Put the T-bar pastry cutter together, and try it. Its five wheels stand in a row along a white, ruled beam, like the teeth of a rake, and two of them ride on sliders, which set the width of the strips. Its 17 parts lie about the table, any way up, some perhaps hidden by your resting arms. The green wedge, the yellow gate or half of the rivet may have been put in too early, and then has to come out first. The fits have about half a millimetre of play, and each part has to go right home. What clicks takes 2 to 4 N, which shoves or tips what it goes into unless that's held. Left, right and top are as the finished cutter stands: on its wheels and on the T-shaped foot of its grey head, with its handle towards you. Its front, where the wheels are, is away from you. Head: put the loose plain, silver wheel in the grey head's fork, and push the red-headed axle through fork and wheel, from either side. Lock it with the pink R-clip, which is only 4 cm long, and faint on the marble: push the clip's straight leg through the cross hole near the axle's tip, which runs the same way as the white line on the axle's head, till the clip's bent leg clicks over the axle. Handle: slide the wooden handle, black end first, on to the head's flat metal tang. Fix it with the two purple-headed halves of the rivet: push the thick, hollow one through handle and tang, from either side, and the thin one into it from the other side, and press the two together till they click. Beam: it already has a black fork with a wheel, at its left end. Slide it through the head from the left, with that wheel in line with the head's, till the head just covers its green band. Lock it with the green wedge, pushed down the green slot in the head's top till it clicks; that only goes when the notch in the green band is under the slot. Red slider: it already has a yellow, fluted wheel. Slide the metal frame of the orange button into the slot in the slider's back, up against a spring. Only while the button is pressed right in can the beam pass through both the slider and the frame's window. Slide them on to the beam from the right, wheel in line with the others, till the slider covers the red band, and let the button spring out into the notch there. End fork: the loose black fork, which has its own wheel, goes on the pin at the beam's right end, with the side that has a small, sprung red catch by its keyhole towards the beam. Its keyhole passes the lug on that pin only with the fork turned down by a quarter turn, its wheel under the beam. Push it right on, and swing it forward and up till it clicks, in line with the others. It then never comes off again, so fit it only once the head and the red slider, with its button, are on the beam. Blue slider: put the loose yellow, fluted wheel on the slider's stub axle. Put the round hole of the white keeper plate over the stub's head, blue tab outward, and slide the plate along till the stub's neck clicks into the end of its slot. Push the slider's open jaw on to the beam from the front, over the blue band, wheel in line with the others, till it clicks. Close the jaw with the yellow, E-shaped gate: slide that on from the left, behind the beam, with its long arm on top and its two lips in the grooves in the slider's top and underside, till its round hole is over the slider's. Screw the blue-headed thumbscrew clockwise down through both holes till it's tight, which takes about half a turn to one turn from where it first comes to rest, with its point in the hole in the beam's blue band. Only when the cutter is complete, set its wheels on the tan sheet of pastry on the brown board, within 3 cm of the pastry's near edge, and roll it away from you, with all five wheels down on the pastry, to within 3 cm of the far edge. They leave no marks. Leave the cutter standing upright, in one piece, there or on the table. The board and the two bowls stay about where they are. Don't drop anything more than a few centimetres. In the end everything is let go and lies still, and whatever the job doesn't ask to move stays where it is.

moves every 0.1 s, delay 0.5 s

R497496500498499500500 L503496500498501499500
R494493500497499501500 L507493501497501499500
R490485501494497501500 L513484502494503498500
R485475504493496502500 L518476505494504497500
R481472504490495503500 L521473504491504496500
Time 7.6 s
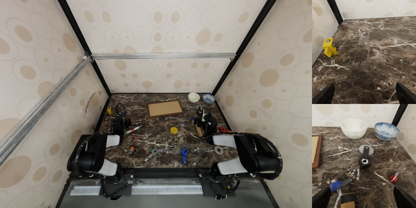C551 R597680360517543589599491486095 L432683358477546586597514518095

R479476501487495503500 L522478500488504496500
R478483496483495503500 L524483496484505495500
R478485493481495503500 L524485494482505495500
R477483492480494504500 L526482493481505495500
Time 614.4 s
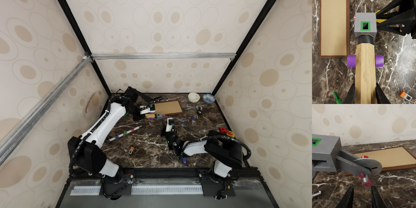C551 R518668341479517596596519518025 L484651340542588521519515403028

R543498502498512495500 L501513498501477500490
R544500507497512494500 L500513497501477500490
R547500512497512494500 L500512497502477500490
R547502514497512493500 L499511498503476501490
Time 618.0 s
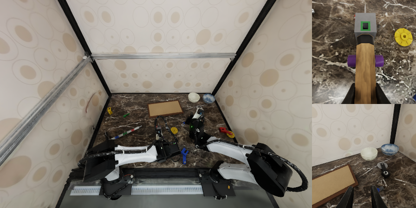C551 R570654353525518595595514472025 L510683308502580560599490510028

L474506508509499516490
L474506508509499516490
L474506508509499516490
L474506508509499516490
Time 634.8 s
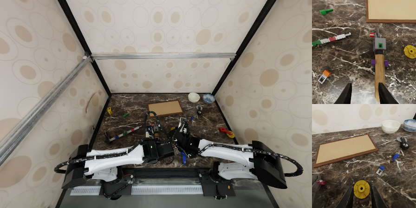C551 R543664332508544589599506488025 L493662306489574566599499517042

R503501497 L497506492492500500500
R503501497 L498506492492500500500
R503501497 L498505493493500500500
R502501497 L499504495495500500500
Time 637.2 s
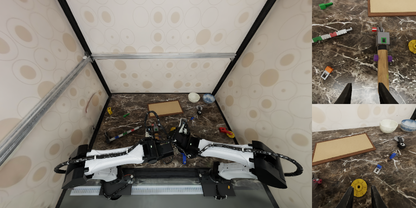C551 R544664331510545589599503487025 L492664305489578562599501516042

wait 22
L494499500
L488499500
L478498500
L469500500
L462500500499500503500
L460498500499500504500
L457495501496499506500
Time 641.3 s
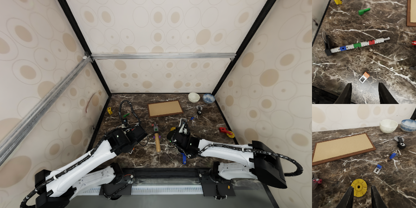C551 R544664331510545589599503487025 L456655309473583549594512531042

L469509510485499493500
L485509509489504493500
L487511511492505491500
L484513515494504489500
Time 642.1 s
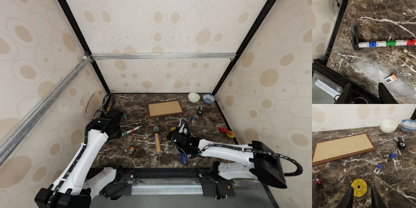C551 R544664331510545589599503487025 L433658310468593519589523539042

L477527522502500488500
L480533523503502488500
L481536522504501489500
L489528519505502491500
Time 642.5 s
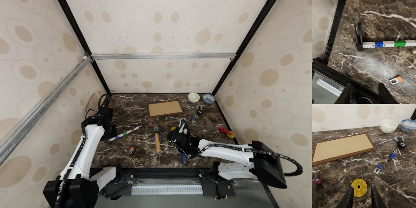C551 R544664331510545589599503487025 L423662311474596509588519544042

L493526519506503493500
L496525517507503494500
L496528515506502494500
L497527513505501495500
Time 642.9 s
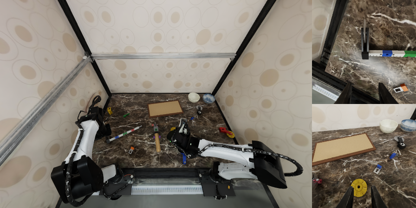C551 R544664331510545589599503487025 L413671314482598504587513548042

L498522514505501496500
L499518513505501496500
L499516511505501496500
L501513509504500496500
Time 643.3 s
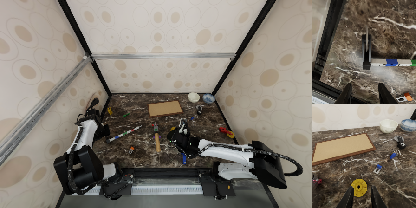C551 R544664331510545589599503487025 L410678316486599506587510548042

L502513508504501496500
L503514508504501496500
L503516507503501496500
L503515507503500496500
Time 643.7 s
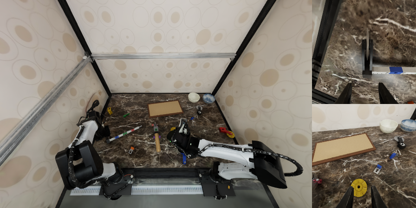C551 R544664331510545589599503487025 L409683318487599507587508548042

L503511507503500496500
L503508506503500496500
L503507506503500496500
L503507505503500496500
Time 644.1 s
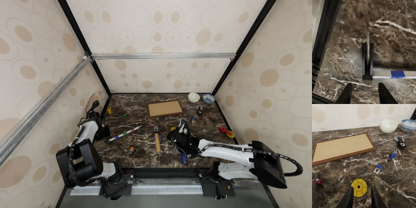C551 R544664331510545589599503487025 L409685318487599508588508548042

L503507505503500496500
L504507505503500496500
L504507505503501496500
L504507504503501496500
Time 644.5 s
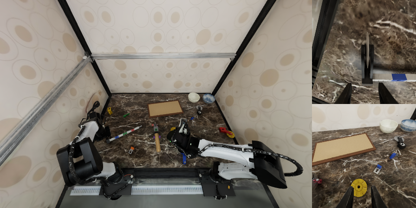C551 R544664331510545589599503487025 L408686319486599508587508548042

L504507504503501496500
L505507504503500495500
L505507505503500496500
L504506505503500496500
L504506505503500496500
L502514506502500497500
L499519508502500498500
L499520508
L499520508
L498517508
L499517507
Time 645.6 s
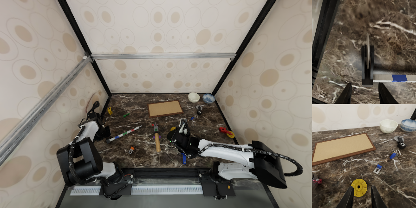C551 R544664331510545589599503487025 L408686319486599508588508548042

L499517505
L499516505
L499513505
L500513505
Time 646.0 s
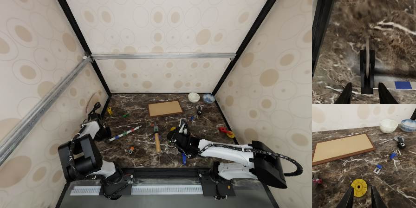C551 R544664331510545589599503487025 L407691320487599508588508548042

L500513505
L501513503
L501510503
L501508503
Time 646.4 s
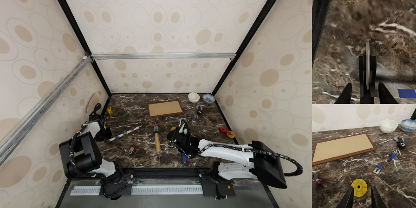C551 R544664331510545589599503487025 L407694321487599508587508548042

L501507503
L501507502
L501507502
L501507502
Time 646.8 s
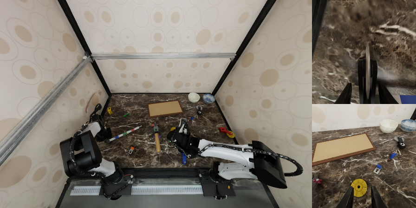C551 R544664331510545589599503487025 L407696321486599508587508548042

L502507502
L502507502
L502507502
L502507502
L502507502
L502506502
L502504502
L502502502
L502501502
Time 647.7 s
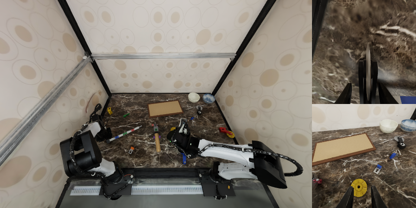C551 R544664331510545589599503487025 L406696321486599509587508548042

L502501501
L502501501
L502501501
L502501501
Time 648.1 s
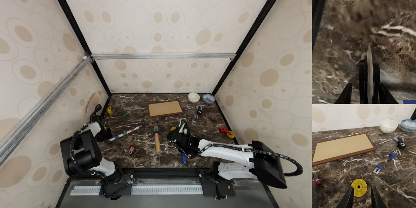C551 R544664331510545589599503487025 L406697321486599509587508548042

L502501501
L502501501
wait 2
L501500500500501500460
L501500500500501500460
L501500499499500500481
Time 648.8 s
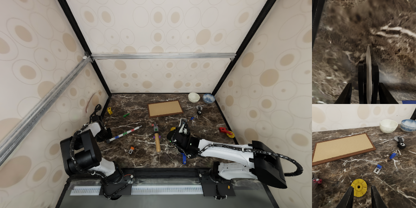C551 R544664331510545589599503487025 L406697322487599510587507548042

L501500500499500500481
L501500500499500500481
hold
hold
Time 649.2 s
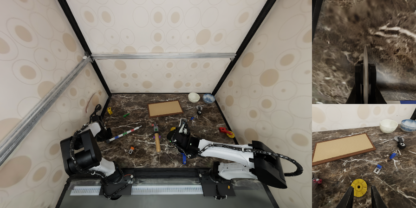C551 R544664331510545589599503487025 L407697322488599510588506548020

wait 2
L500493499
L500487499
L500480500
L499474503
L498470504503500502490
L498468503503500502490
L498474502503500502490
L498482502
L499488501
